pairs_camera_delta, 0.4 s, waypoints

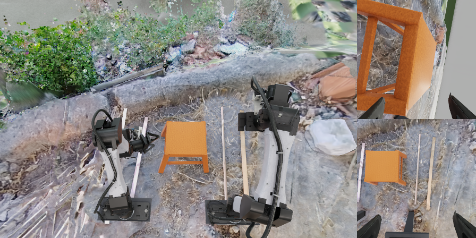R 276 16 788, 3 7 100, 100 0 -3, 92. L -132 123 1183, 80 -15 58, 37 -62 -69, 81. Camera 1330, -2 -52 -86

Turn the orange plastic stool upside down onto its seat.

L: position x=+24 y=+12 z=+46 rotation rx=-3.4 ry=+9.7 rz=-6.6 grip=-1
